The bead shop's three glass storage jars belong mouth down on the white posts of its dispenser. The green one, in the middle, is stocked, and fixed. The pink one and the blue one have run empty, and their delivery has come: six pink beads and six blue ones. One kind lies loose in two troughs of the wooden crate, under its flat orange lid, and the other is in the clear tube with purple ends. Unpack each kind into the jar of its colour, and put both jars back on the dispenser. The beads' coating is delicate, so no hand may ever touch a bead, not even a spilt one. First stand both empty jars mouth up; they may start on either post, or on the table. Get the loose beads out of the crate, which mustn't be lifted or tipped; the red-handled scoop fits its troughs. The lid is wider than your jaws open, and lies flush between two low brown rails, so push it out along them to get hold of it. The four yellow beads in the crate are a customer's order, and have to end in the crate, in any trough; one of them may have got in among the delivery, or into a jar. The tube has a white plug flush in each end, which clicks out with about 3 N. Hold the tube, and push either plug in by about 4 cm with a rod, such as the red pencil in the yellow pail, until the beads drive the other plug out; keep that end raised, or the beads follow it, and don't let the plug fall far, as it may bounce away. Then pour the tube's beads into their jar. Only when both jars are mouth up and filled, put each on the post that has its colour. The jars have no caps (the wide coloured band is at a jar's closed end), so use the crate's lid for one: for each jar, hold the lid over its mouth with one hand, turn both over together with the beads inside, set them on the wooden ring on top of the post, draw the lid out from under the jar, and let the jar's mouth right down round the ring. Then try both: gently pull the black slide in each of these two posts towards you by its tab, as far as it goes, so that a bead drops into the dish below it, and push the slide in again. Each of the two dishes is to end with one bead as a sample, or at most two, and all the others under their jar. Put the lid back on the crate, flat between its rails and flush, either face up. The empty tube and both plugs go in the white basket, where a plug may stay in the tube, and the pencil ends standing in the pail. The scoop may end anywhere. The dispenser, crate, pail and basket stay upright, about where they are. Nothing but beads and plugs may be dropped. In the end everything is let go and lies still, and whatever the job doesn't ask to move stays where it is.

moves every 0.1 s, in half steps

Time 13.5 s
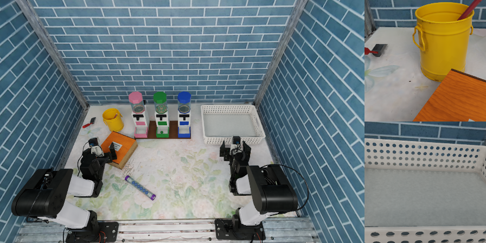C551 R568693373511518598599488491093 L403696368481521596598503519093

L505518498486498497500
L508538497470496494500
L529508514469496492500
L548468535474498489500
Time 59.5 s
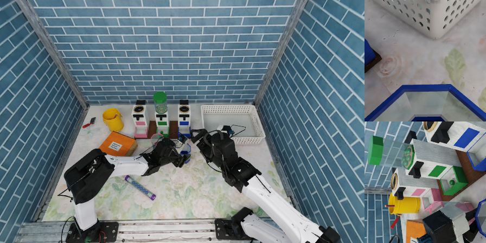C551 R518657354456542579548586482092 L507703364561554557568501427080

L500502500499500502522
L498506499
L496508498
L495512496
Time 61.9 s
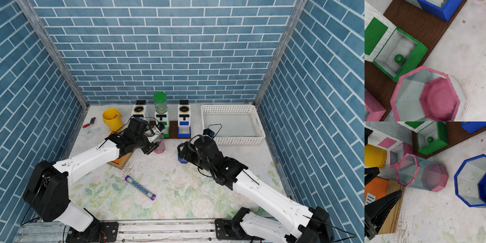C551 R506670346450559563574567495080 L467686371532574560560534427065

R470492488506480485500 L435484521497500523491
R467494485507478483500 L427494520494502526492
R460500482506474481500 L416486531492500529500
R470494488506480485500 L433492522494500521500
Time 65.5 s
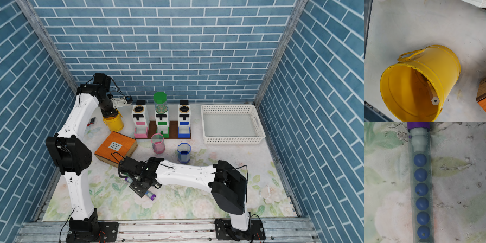C551 R459697320470593520556500583059 L413673404493590543535543417050

R491500490500492496500
R497498492
R496496494
R494496493
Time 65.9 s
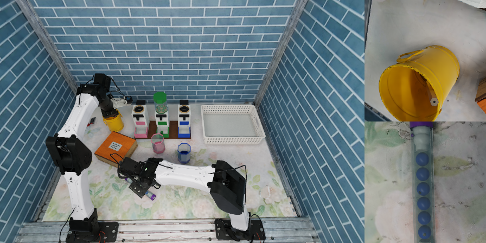C551 R459697319470593520555500583059 L413673404493590543535543417050

R494496493
R494498493
R498500495 L499496502
hold
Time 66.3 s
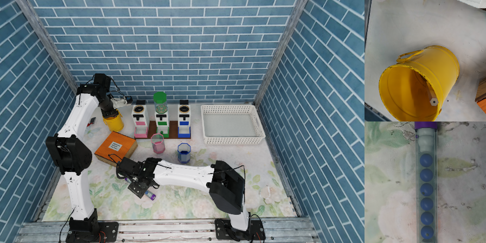C551 R458697319471593520554499584059 L413673404493590543535543417050

hold
hold
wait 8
R488506504502500505500 L501498509506500500500
R477512508503500510500 L501500518511500500500
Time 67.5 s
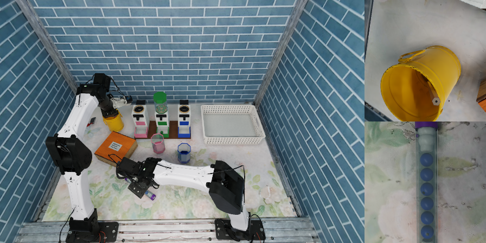C551 R458697319470593520554499584059 L413673404493589544535544417050

R469534511503500510500 L501514518511500500495
R468556515502500505500 L500524511509500499495
R474574515500500500492 L499528508507500499493
R483576515500500500492 L498516510509500499495
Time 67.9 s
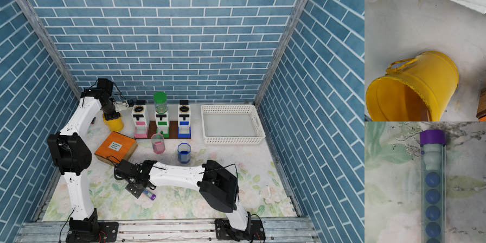C551 R453704320469593520553500585054 L413681405493590543535543417042

R488562514 L498504514512500498500
R491546511501500503495 L497500512511500500500
R488536513501500503495 L498500510509500499500
R494534510 L497500507506500500500
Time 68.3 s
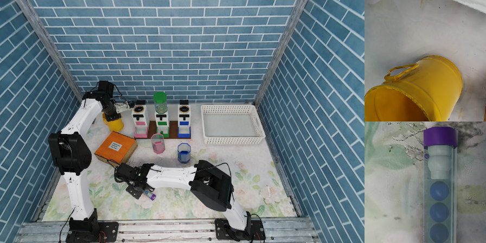C551 R451711321468593520553500585047 L413684407493589545536544418041

R498532510 L498500506
R503530510501502498500 L498504504
R505524509 L497506501
R507526509 L498508499
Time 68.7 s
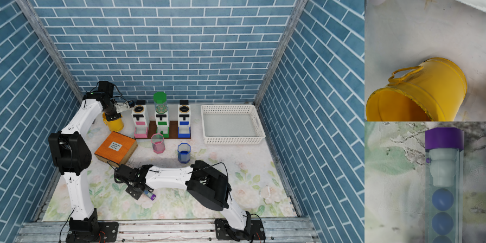C551 R450714321469593520553500585047 L413684408493588546536546418041

R507526509499502497500 L498512499500500500500
R507528509 L498514499
R507524509 L498510499
R507518509 L498510499
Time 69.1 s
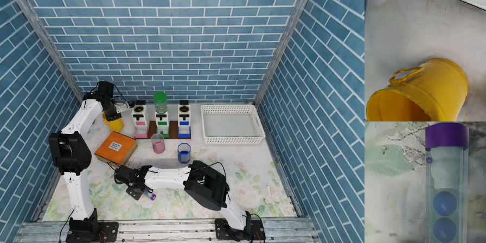C551 R450716321469593519553500585047 L413684409493588547536546419041

R509512510 L499512497
R509510510 L499512497
R509510510 L499510497
R510510508
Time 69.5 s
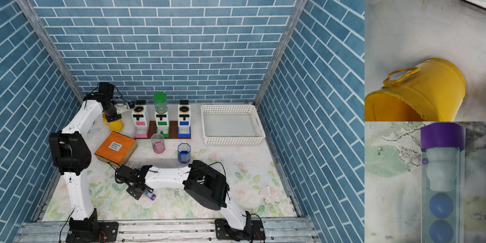C551 R450717322469593519553500585047 L413686408493589546536545418041

R507508505
R504504502
hold
hold
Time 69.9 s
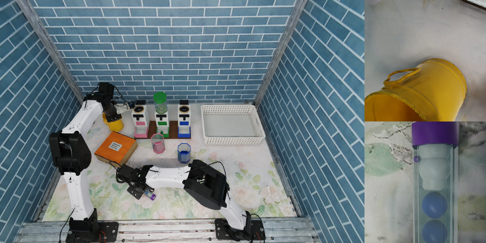C551 R450718322470593520553500585047 L413686408493588546536545418041

hold
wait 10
R501500498500500500462 L501498498500500500460
R501500498500500500462 L501496498500500500460
R501500498500500500481 L501498498500500500482
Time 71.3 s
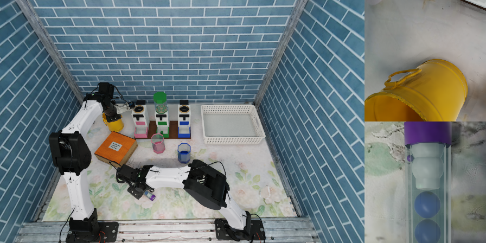C551 R451718322470593520553499585025 L413686409493588546535546418007

R501500498500500500486 L501498498498500499494
R501500498500500500486 L501498498498500499494
R501500498500500500486 L501498498498500499494
R509486499499500497490 L504484500502500501494
R515474500499502493490 L509470499504500502494
R531446515502508496490 L522434500516502502494
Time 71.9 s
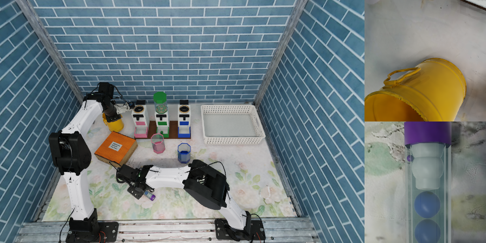C551 R451718322470593520553499585025 L413686408493589546535545418007

R544416529504514500490 L533398505531504504494
R562406545506520502490 L538384496539508505494
R567402558508524507490 L541392489541508506494
R568410560510526508490 L536412485538508507494
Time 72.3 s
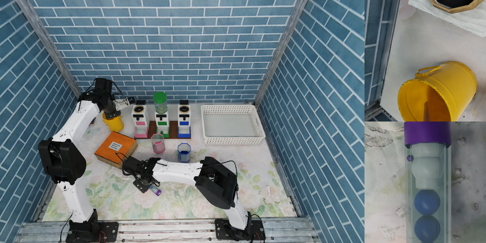C551 R460709328473594521560499580025 L418670405495580559532558425007

R549434544510520506490 L522446498527506507494
R548440541511520505490 L519456495529506508494
R552438543510522506490 L518456488531506508494
R563428552510526506490 L519448473535508510494
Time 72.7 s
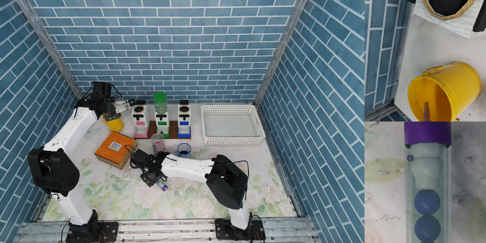C551 R468704333475594525566498575025 L421665399495574567527565429007

R551430549512524507490 L518438488534508507494
R549428550514524508490 L513434495536506506494
R554434548514524508490 L509442495538506507494
R565432552512528507490 L509452482536508508494
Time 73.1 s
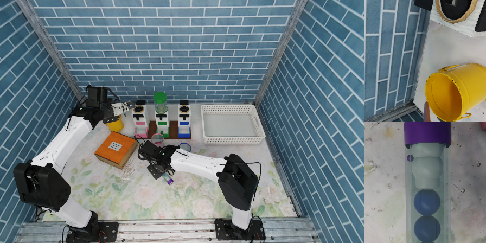C551 R476698339477593530574497568025 L422658394497564577522575438007

R552438547512524507490 L510456491531506508494
R552438552514526508490 L516452492532508507494
R555440550514526508490 L523462486530510506494
R565438557514530508490 L529476471530512506494
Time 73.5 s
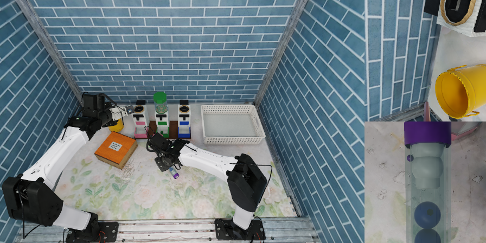C551 R485694346479592534581497559025 L424655389499556583517582445007

R556442549514526508490 L525474482524508503494
R556446549515526506490 L533476477525512502494
R559450550515528506490 L544482471525516502494
R572450557515532506490 L554500453523520503494
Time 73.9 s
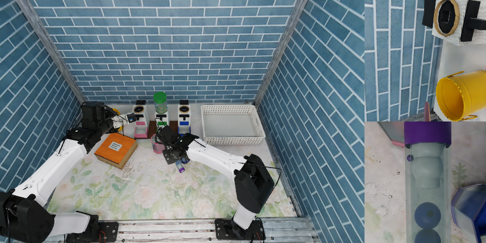C551 R493690353482590539587496548025 L428655381505550587512586450007

R559452550515528506490 L545490469519516501494
R560452548517528505490 L546486471522516500494
R560456548517528505490 L552490467522520498494
R572458557517532505490 L562504450520524498494
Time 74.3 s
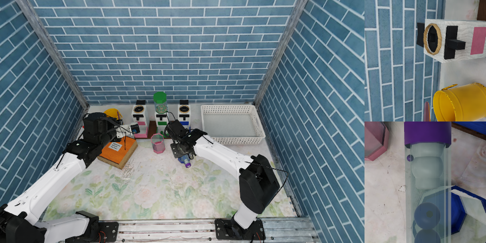C551 R501689359486590542592496539025 L434656374512545588507588454007

R561456553517528505490 L549494464518520499494
R559454556519530506490 L551486465521520496494
R559452556521530506490 L554488462523522496494
R569452565521534506490 L564500448521526496494
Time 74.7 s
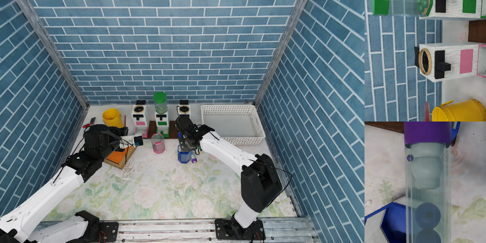C551 R513688366494589545597495524025 L443659364524539589501591459007

R557452556521528506490 L549492464519520497494
R557452556522528505490 L551486469522520494494
R558450558522528505490 L556484469523522492494
R568450567524532505490 L566490455525528493494
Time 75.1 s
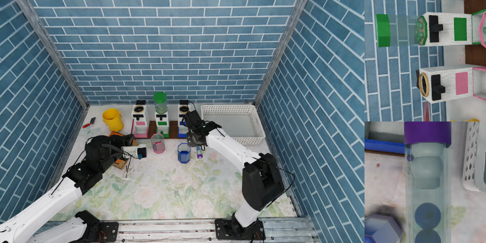C551 R522688372500588548599494511025 L451660356536534587497594465007

R558450560522528505490 L551484469520520493494
R556450564523528503490 L554478474523520490494
R556450568523528503490 L560476479524522488494
R565450578523532503490 L570482470527526487494
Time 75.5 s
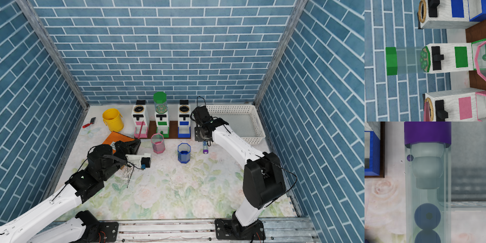C551 R532686379505586550600495499025 L459661350547527584495596472007

R556456568522528500490 L554478479522520488494
R555458566522528500490 L562478484522520488494
R560458565522528500490 L574480489525520486494
R570454576522532500490 L590492485525526486494
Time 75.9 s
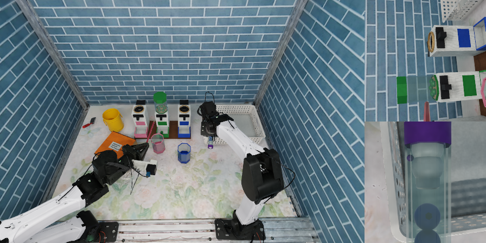C551 R541686385512585551599494487025 L469662347558519579495598480007

R562454566522528498490 L568494491520518489494
R560454565522528498490 L565488499521516487494
R562456564520528498490 L573484502524516484494
R573456575520530498490 L591498500523518486494
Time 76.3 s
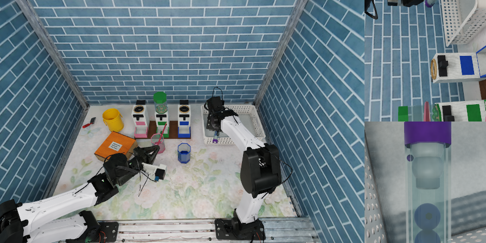C551 R550685393518584552597495475025 L480665346566514574495599486007

R564458561520526498490 L567498499518514488494
R565458557519526495490 L565492500519512486494
R565456559519524495490 L568486504519512484494
R573454571521528496490 L587502503519516486494
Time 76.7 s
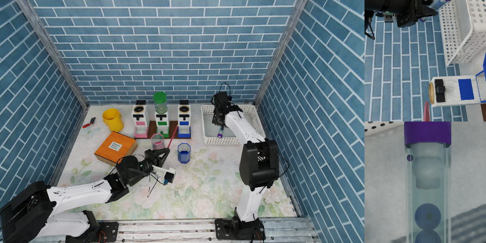C551 R558684399523582552594495466025 L489669346570511570495599490007

R565458557517524496490 L572494503516512487494
R565458552517524494490 L573478506520512482494
R562458553517522494490 L578470506521512480494
R569456558517524494490 L592486507520512482494
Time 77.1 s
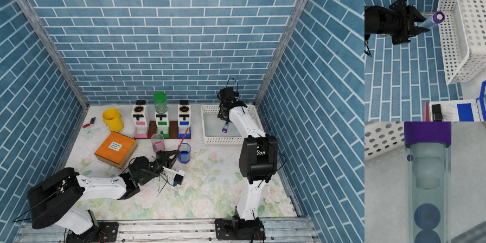C551 R568683407529580552590496457025 L501675347576508565495600494007

R561460546515522495490 L572490503517510485494
R550462536513520495490 L570492503517510485494
R538462528513516495490 L574492504519510484494
R535462530513514495490 L590500507519512484494
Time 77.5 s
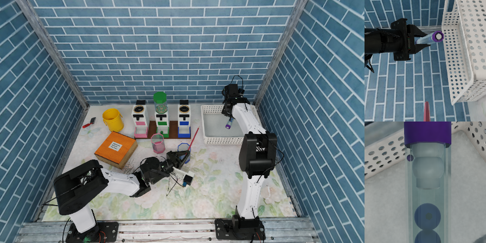C551 R573682412533579552587496451025 L513678349579503561497600499007

R533462526513512495490 L573502502516510487494
R528464520513512495490 L569502500513508488494
R522464515511510494490 L574502500514508486494
R518464514510510496490 L588510501514510486494
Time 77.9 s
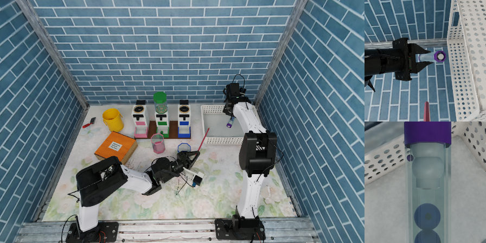C551 R575682413534579552586496450025 L524681350582498557500600504007

R518464514510508496490 L569516500513508490494
R516466513512508496490 L565520500511508489494
R516466513510508496490 L562514501512506487494
R514470512510508496490 L566514503512506487494
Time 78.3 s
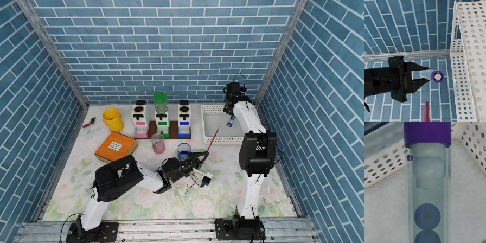C551 R576680414535577553585497448025 L534685351584494554502600508007

R511474509510506497490 L557518497508506490494
R507490503505504498490 L544520498507506492494
R504498502 L534518501506504491494
L527520502506502491494
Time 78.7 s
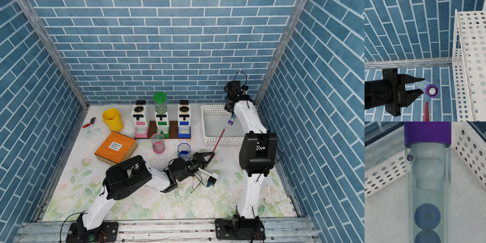C551 R577678415537576554584497446025 L541688353585491552504599510007

L523520503505502493494
L519518501505502493494
L517514500505502493494
L514516502504500495494
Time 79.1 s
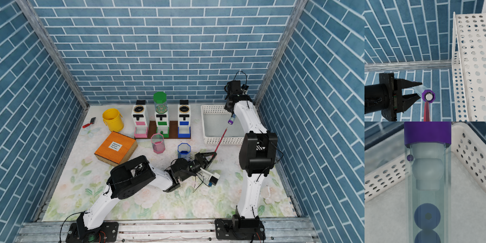C551 R578678415537575555584497446025 L543689353585490551504599511007

L511518505
L509520506
L507518503
R498496499 L504516500
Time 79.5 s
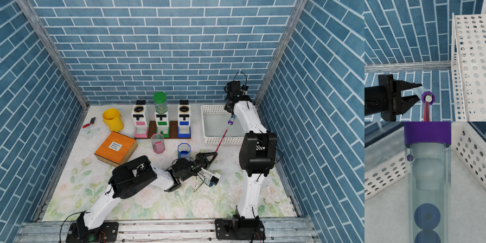C551 R578679415537575554584497446025 L544690354586490551504599512007

R498496499 L505512498
R498496499 L505512498
R498496499 L505512498
R498496499 L505512498
R498496499 L503512499
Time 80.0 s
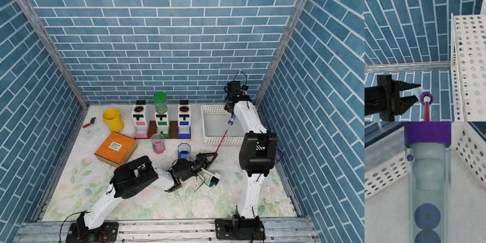C551 R578679415537575554584497446025 L544691354586490551505599512007

hold
L500496500
L500492500
L500494500
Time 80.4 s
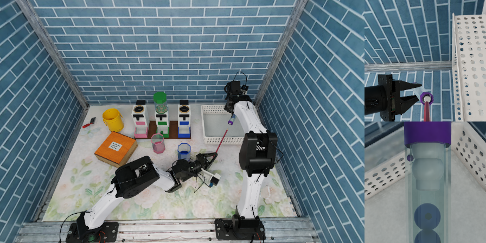C551 R578679415537575554584497446025 L544692354585488551506599513007

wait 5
R499496497
R497496497
R494496489
R492498484
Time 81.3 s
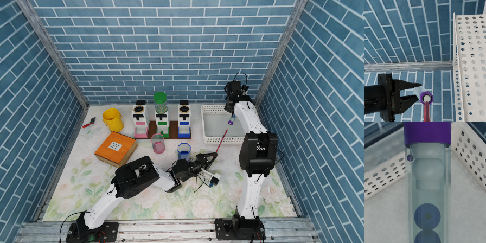C551 R578678414537575554584497446025 L544692354585488551507599513007

R492500484
R493502486
R490502487
R488504487
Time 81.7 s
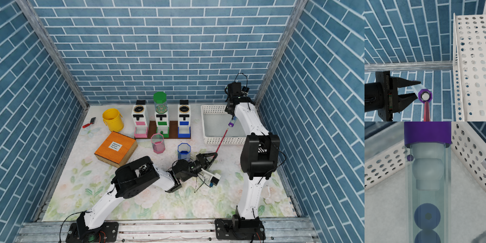C551 R577678411537576553584497446025 L545692354585488551507599513007

R489500491
R487498495
R489498500
R493500501
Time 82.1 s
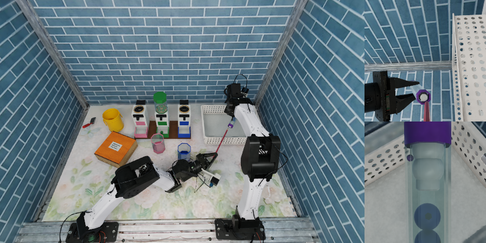C551 R577678409537576553584497446025 L545692354585488551506599513007

R494500504
R495500502
R495500502
R495500502
R497500503
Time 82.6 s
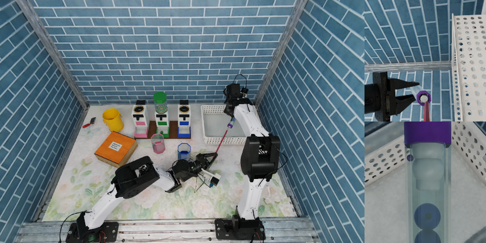C551 R576678409537576554584497446025 L545692354585488551506599513007

hold
hold
hold
hold
